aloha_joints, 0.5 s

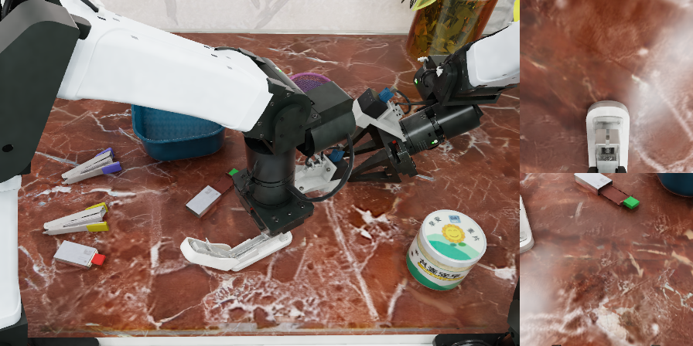R joints 5 113 59 -37 -58 -91, 300 -136 50, -9 84 -53, 100 9 -1, 50. L joints -60 111 76 -51 0 0, 183 -10 44, 3 -6 -100, -87 -50 0, 10. Camera -164 24 571, 65 -2 -76, -1 -100 2
[-1.047, 1.931, 1.321, -0.893, -0.002, 0.000, 0.10, 0.084, 1.980, 1.037, -0.653, -1.004, -1.580, 0.53]

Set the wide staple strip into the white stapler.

[-1.047, 1.930, 1.324, -0.897, -0.002, 0.000, 0.26, 0.084, 1.980, 1.037, -0.653, -1.004, -1.580, 0.53]
